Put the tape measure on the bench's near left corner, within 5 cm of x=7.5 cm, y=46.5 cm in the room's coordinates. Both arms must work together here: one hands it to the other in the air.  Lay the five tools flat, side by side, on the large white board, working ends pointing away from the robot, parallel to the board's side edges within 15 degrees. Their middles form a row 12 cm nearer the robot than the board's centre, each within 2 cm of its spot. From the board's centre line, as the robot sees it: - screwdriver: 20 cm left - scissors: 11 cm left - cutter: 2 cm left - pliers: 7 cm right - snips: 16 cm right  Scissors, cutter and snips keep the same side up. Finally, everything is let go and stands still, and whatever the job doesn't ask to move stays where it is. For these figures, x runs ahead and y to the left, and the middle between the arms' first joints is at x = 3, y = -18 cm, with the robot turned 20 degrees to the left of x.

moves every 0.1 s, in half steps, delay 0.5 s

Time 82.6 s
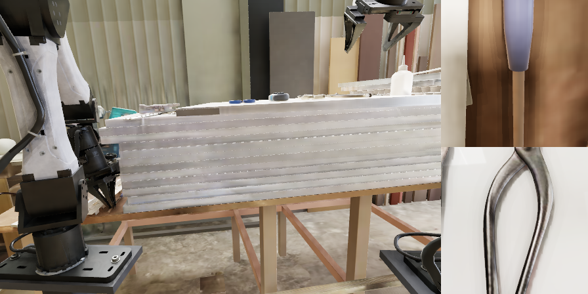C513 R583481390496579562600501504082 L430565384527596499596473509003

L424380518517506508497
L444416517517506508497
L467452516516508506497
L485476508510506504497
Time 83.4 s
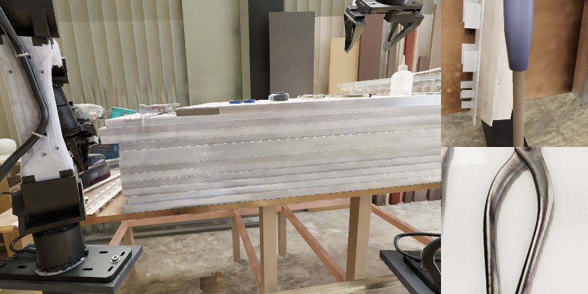C513 R583481390496579562600501504082 L417541383527596499596473510003

L489480509509500502497
L489480509509500502497
L489480509507500504497
L489480509507500504497
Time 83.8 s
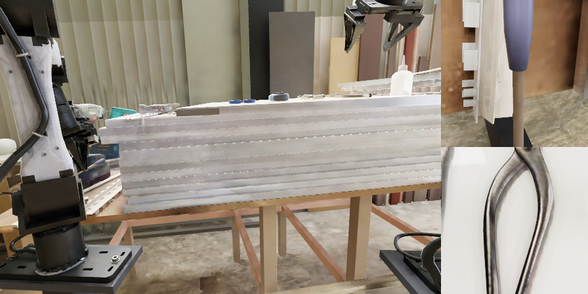C513 R583481390496579562600501504082 L417540383527596499596473509003

L489480509509500502497
L489480509509500502497
L488438513524502509497
L488396516540504512497
L488358522555506517497
L494346524560508517497
L500352524559512516497
L504356522557514514497
L511370526552524515497
L518380527549532515497
L526402531540540515497
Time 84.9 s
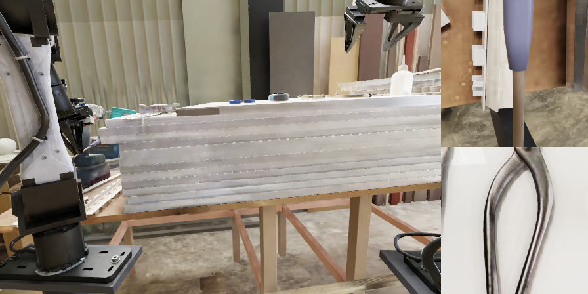C513 R583481390496579562600501504082 L416524384520597516598480503003

L531416531533546517497
L538430532528552517497
L540442533522554517497
L540456533518554516497
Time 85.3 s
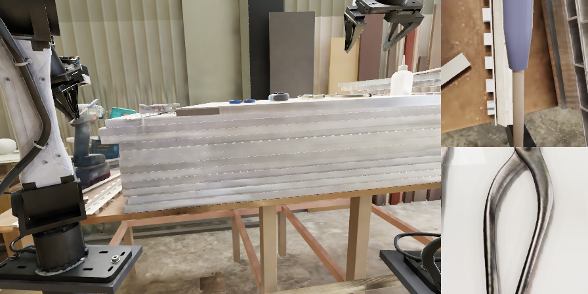C513 R583481390496579562600501504082 L416508387515593535599487492003

L538462532516554518497
L541466529515554519497
L541470529514554518497
L542472528512554519497
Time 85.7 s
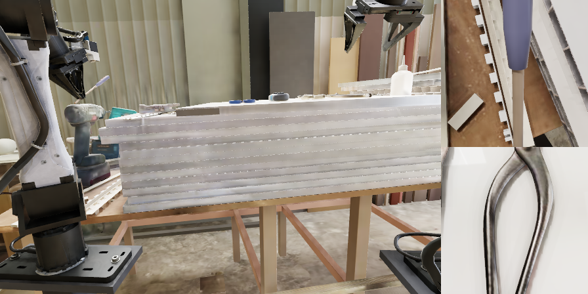C513 R583481390496579562600501504082 L419497392515588544596498471003

L541474526514552521497
L542476525514552521497
L541476524514552521497
L541476524514552521497
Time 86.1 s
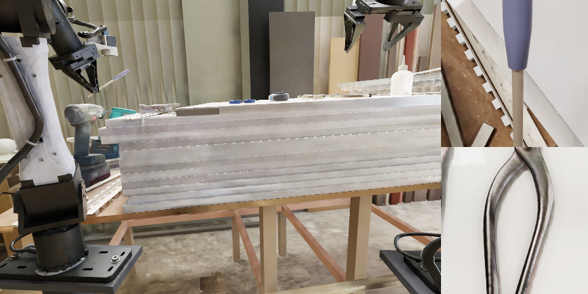C513 R583481390496579562600501504082 L426494398521588543582508443003

L543478521514552521497
L546478520515552519497
L548478519515552519497
L549478517515552519497
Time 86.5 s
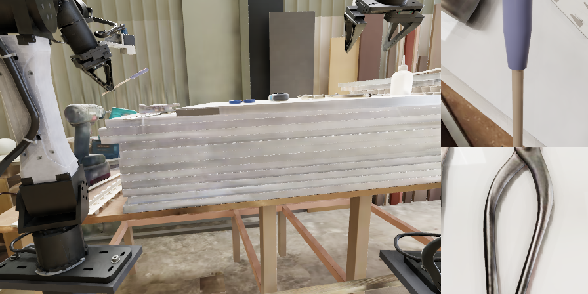C513 R583481390496579562600501504082 L433493403525589539563516424003

L550480516515552519497
L552480515516552518497
L552480515515552516497
L553482513515552516497
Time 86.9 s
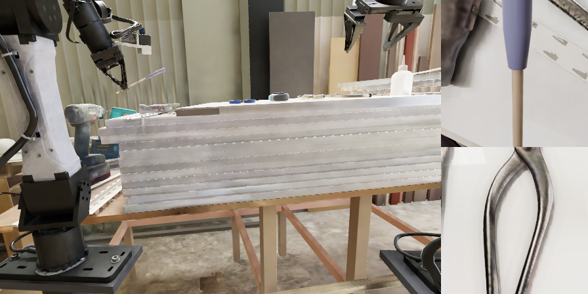C513 R583481390496579562600501504082 L441493406527590536538524411003

L554482512516552515497
L557482509516554515497
L558482507516554515497
L558484504516552515497
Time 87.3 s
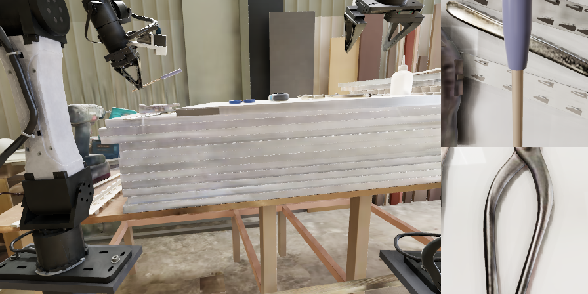C513 R583481390496579562600501504082 L450493409528590532511530405003

L560484503518552513497
L559484500518552513497
L561484499518552513497
L562486497518552513497
